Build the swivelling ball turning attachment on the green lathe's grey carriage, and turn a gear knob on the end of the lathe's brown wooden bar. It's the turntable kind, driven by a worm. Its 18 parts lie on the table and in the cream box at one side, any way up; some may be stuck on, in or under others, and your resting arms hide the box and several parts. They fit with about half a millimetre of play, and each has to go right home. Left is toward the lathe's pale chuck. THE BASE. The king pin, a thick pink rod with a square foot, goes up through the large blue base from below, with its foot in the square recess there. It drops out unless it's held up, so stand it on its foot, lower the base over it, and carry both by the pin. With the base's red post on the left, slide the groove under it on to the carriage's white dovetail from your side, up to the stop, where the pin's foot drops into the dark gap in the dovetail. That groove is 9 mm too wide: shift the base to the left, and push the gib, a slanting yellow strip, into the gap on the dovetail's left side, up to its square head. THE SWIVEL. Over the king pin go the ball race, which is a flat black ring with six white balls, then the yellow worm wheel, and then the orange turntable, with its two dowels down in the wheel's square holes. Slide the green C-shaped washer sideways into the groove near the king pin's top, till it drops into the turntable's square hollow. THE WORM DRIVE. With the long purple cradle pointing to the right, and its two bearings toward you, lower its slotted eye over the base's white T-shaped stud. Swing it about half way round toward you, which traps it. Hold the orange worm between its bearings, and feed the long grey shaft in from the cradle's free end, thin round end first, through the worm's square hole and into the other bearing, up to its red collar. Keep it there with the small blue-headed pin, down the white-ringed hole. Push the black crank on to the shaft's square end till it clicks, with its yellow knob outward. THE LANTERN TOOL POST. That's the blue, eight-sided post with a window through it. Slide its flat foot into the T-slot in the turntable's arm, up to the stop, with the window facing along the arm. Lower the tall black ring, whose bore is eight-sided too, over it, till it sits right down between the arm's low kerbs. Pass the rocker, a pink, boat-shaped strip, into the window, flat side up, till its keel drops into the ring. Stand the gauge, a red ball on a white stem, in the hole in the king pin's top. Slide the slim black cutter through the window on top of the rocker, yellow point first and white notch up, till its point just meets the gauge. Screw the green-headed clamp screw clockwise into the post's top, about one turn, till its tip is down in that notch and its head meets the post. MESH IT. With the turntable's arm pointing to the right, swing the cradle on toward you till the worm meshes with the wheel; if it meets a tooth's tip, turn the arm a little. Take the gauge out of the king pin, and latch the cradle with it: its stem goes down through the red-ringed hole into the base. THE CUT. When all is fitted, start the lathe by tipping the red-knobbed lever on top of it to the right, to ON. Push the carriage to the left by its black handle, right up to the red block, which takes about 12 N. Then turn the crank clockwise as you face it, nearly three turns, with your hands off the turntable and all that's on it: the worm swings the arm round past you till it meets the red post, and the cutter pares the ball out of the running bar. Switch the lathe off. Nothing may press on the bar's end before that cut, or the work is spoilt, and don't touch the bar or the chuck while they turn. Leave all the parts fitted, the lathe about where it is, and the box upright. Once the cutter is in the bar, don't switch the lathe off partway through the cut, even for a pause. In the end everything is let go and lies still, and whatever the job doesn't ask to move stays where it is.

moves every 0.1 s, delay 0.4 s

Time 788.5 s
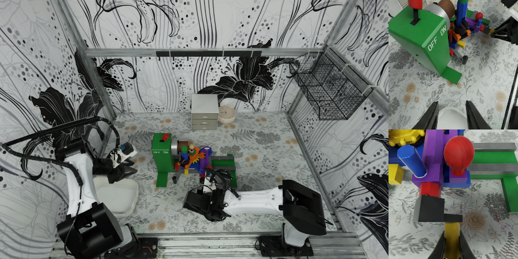C550 R514705333501573569600500498015 L440666339564569534546501411033

R484513492494497506490
R485513492494497506490
R485513492494497506490
R485513492494497506490
R485513492494497506490
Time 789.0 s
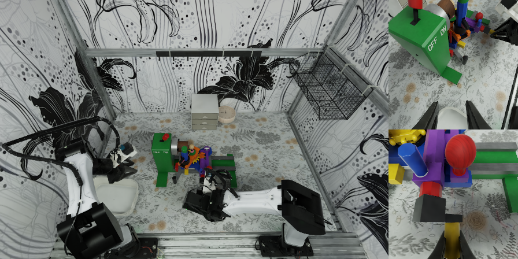C550 R514705333501572569600500499015 L440666339564569534546501411033

R485513492494497506490
R485513492494497506490
R485513492494497506490
R485513492494497506490
R485513492494497506490
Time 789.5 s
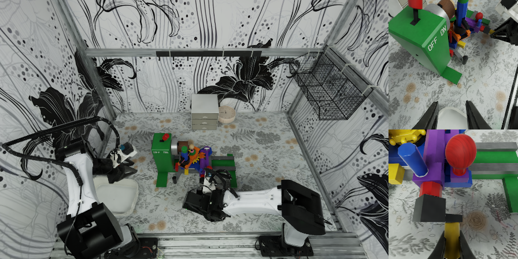C550 R514705333501572569600500499015 L440666339564569534546501411033

R485512492494497506490
R485512492494497506490
R485512492494497506490
R485512492494497506490
R485512492494497506490
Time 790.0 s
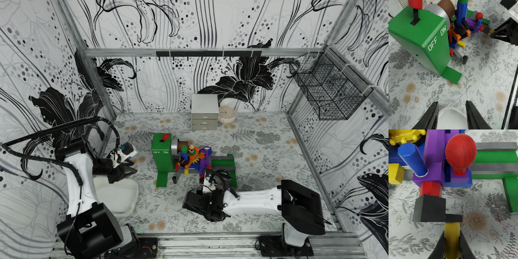C550 R514705333501572569600500499015 L440666339564569534546501411033

R485513492494497506490
R485512492494497506490
R485512492494497506490
R485512492494497506490
R485512492494497506490
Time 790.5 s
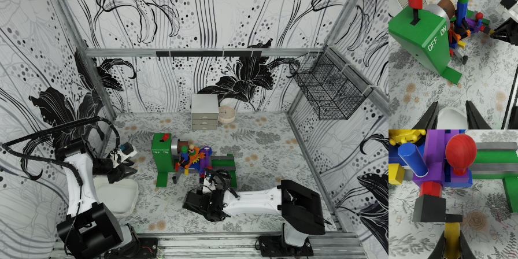C550 R514705333501572569600500499015 L440666339564569534546501411033

R485512492494497506490
R485512492494497506490
R485512492494497506490
R485512492494497506490
R485512492494497506490
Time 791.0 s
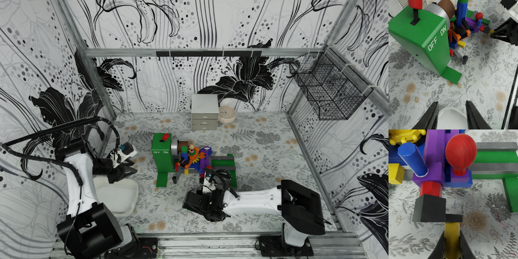C550 R514705333501572569600500499015 L440666339564569534546501411033

R485512492494497506490
R485512492494497506490
R485512492494497506490
R485512492494497506490
R485512492494497506490
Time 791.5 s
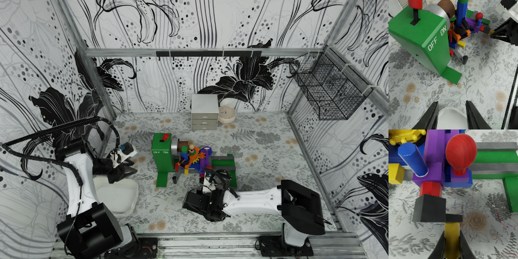C550 R514705333501572569600500499015 L440666339564569534546501411033

R485512492494497506490
R485512492494497506490
R485512492494497506490
R485512492494497506490
R485512492494497506490
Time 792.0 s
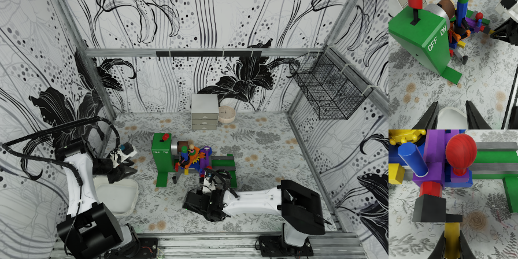C550 R513705333501572569600500499015 L440666339564569534546501411033

R485512492494497506490
R485512492494497506490
R485512492494497506490
R485512492494497506490
R485512492494497506490
R485512492494497506490
R485512492494497506490
R485512492494497506490
R485512492494497506490
R486511492494497506490
R487511492494497506490
R487511492494497506490
R487511492495497505490
R495505497498499502490
R502499501501501499490
R502499501500500499514
R501499501500500500511
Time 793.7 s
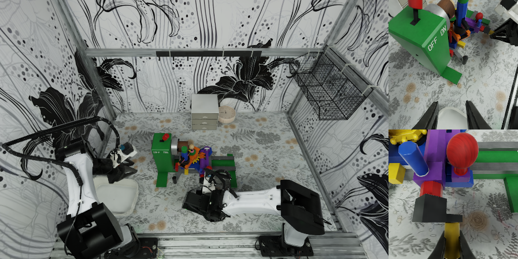C550 R513705333501572569600500499015 L440666339564569534546501411033

R500499501500500500509
R498499500
R497499499
R497498499
R497487499
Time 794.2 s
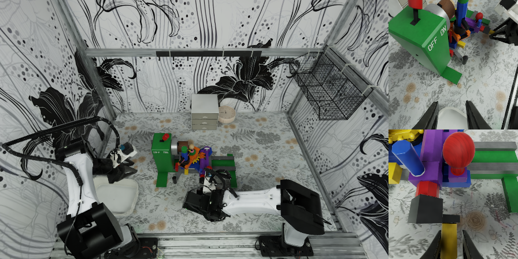C550 R514706333502572569600499498027 L440666339564569534546501411033

R497476499
R497465499
R497457499
R499464499
R501475498
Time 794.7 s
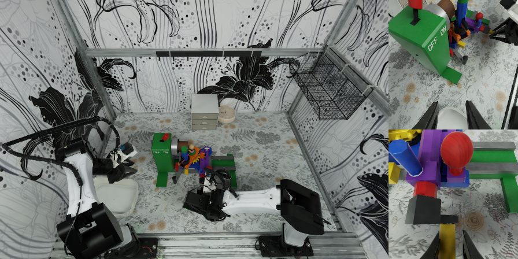C550 R515705333503573569600498498027 L440666339564569534546501411033

R502487498
R501490498
R499490499
R498490499
R498490499501499503500
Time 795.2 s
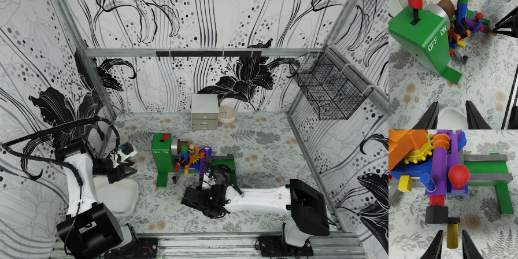C550 R514697334503573569600498498027 L440666339564569534546501411033

R498491500501499503500
R498494500
R498498500
R498501500
R498501500
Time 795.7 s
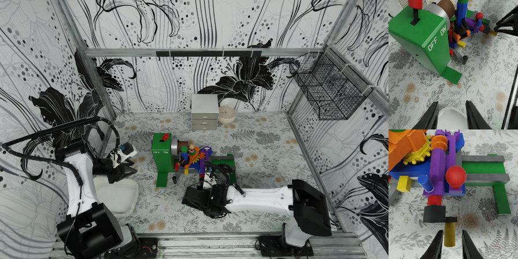C550 R514695333503573569600499498027 L440666339564569534546501411033

hold
hold
hold
hold
hold
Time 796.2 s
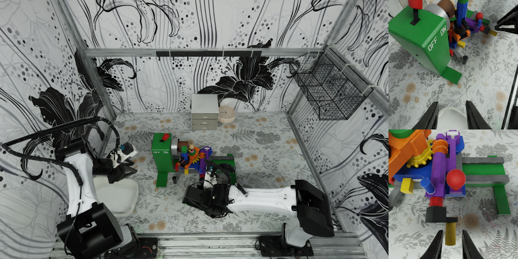C550 R514694333502572569600500498027 L440666339564569534546501411033

hold
hold
hold
hold
hold
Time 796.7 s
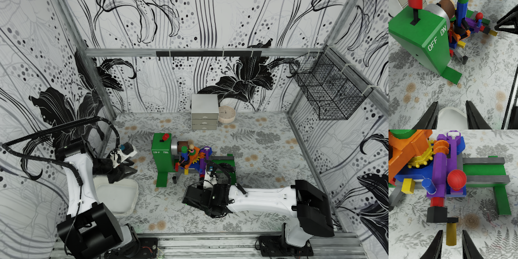C550 R514694333501572569600500498027 L440666339564569534546501411033

hold
hold
hold
hold
hold
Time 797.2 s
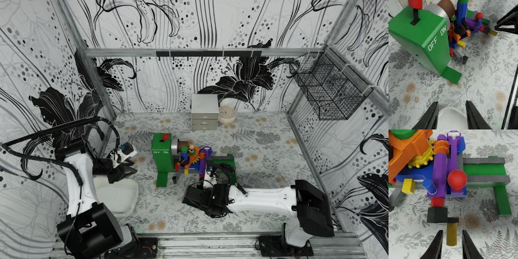C550 R514694334501572569600500498027 L440666339564569534546501411033

hold
hold
hold
hold
hold
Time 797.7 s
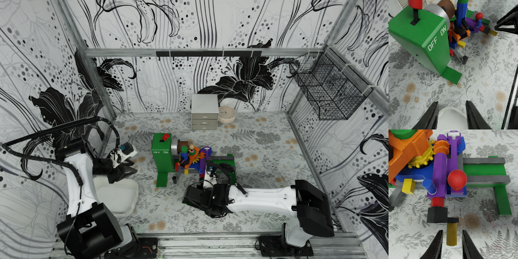C550 R514694334501572569600500498027 L440666339564569534546501411033

hold
hold
hold
hold
hold
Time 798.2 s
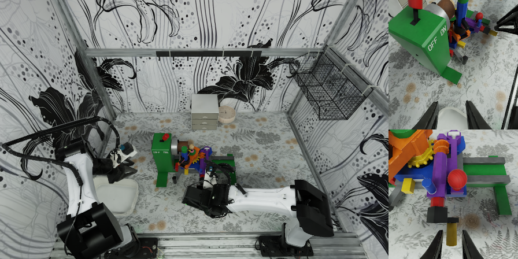C550 R514694334501572569600500498027 L440666339564569534546501411033

hold
hold
hold
hold
hold
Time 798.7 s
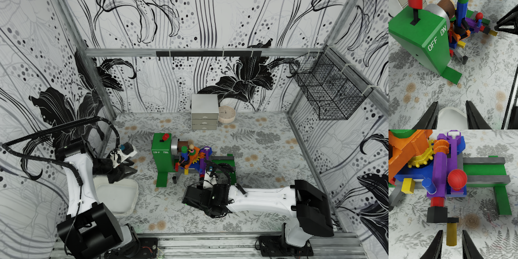C550 R514694334501572569600500498027 L440666339564569534546501411033

hold
hold
hold
hold
hold
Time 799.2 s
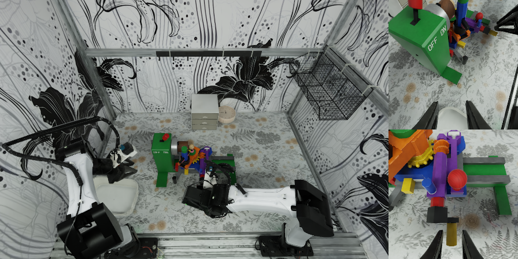C550 R514694334501572569600500498027 L440666339564569534546501411033

hold
hold
hold
hold
hold
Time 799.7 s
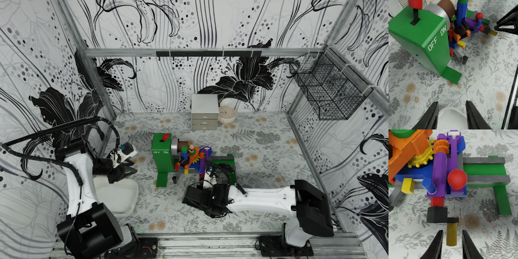C550 R514694334501572569600500498026 L440666339564569534546501411033

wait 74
R495490504498494504500 L505494508495502508500
R489481508497487507500 L511489515489504515500
R480463514500475513500 L520479530488501527500
R474448518503467518500 L524476538487495534500
R468444518512459520500 L529480545495485536508
R460445518520455520500 L528484551503476536508
R459455514528455517500 L524494550510471529505
R459456512533457516500 L520495553518469523500
R465455508537462516500 L514495549521471515500
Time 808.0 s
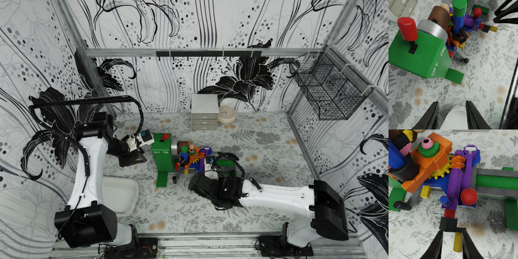C550 R511685339481572567598511517026 L451657348549584523535505406035

R471449505539467517500 L513491546523475510500
R479446500538473516500 L505491536518481506500
R485445497537477516500 L499494527512486503500
R490451495528483514500 L494497520508490502500
R493458495520489512500 L495498516506493502500
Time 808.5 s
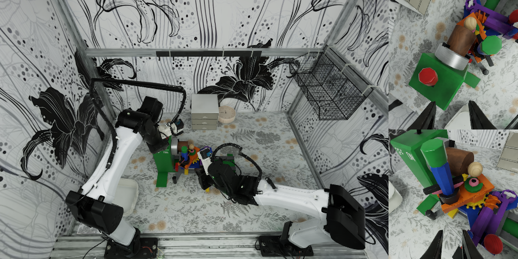C550 R503679345442551564578512561026 L467655361515592537548526416040

R495465495513493510500 L496498514506495502500
R497471495509495508500 L497498513505496502500
R499477495506495507500 L498499510504497501500
R499479495505496507500 L499500507
R500482496504497506500 L499500503
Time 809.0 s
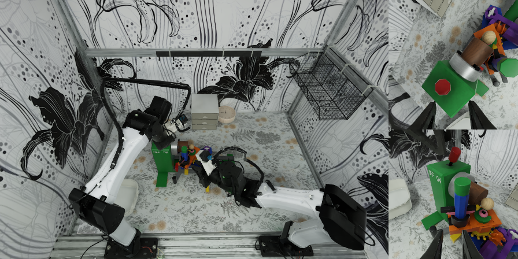C550 R499672347426527562564498577026 L469654365509588546555534424040

R500490498503498504500
R500497499
hold
R501502501
R501502501
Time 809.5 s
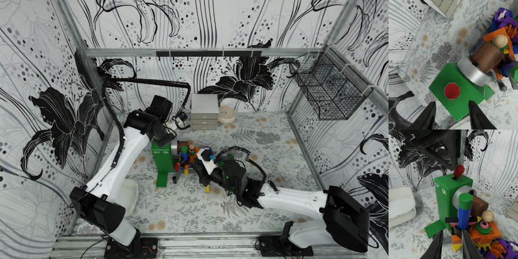C550 R498665346422519560561498579026 L468653369506586550557538427040

R501502501
R500502500
hold
R500502500
R500502500
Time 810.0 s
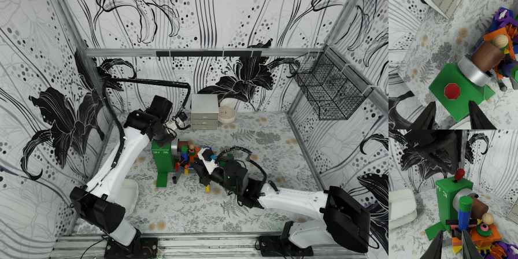C550 R498665346422517560560498580026 L468653369506586550557538428040

hold
hold
hold
hold
hold
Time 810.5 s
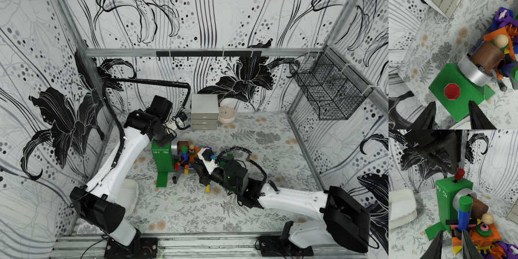C550 R498665346422517560560498580026 L468654369506586550557538427040

hold
hold
hold
hold
hold
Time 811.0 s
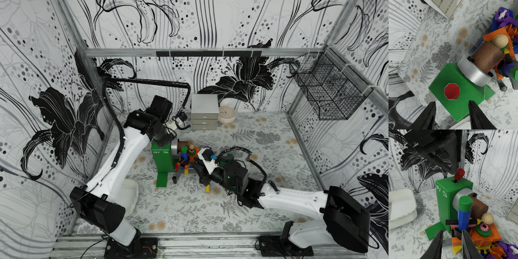C550 R498665346422517560560498580026 L468654369506586550557538427040

hold
hold
hold
hold
hold
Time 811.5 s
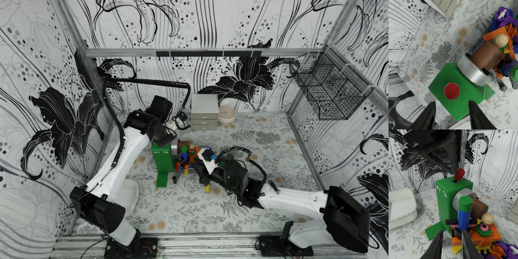C550 R498665346422517560560498580026 L468654368506587550557538427040

hold
hold
hold
hold
hold
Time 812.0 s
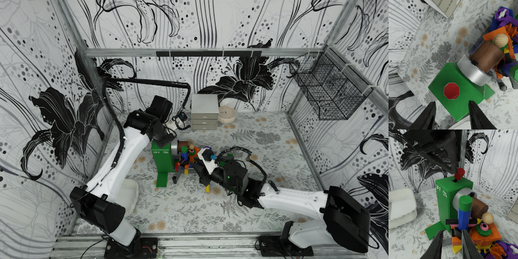C550 R498665346422518560560498580026 L468654368506587550557538427040

hold
hold
hold
hold
hold
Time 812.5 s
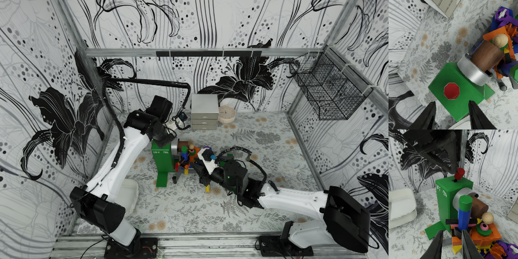C550 R498665346422518560560498580026 L468654368506587550557538427040

hold
hold
hold
hold
hold
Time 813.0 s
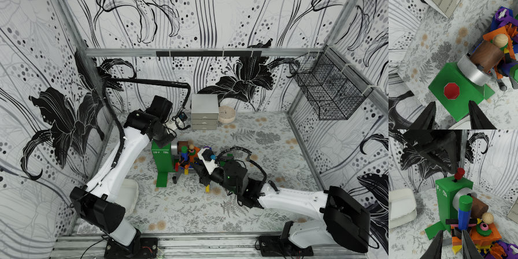C550 R498665346422518559560498580026 L468654368506587550557538427040

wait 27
L500507504
L500513508
L500516510500500501500
L502513512
L503507512
L503508512
L503509512
L503511511
L503512511
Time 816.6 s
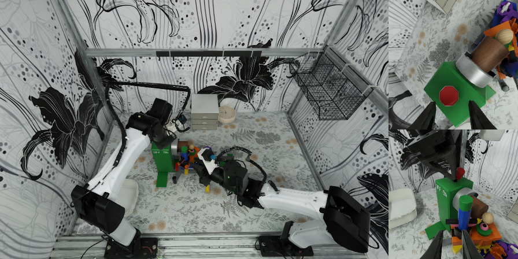C550 R498665346422518559560498580026 L467658369505587548557537427041

L503512512
L503511511
L503508509
L504508508
L503508507
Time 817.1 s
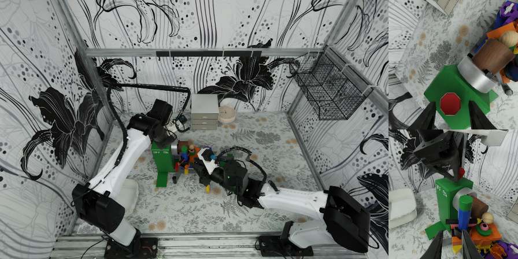C550 R498665346422518559560498580026 L467660371505587550557538427041

L503509507
L503509507
L503508506
L502505504
L501501501
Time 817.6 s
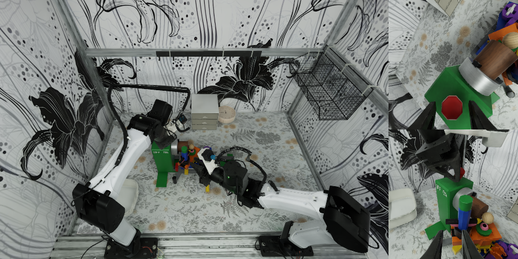C550 R498665346422518559560498580026 L468660372505586551557539428041

hold
hold
hold
hold
hold
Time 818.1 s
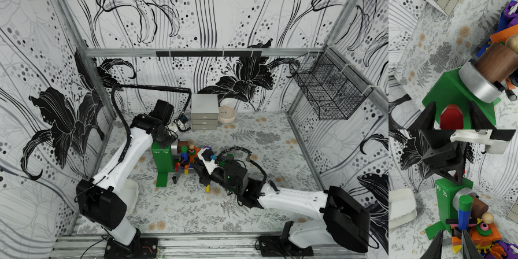C550 R498665346422518559560498580026 L468662373505587550557538427041

hold
hold
hold
hold
hold
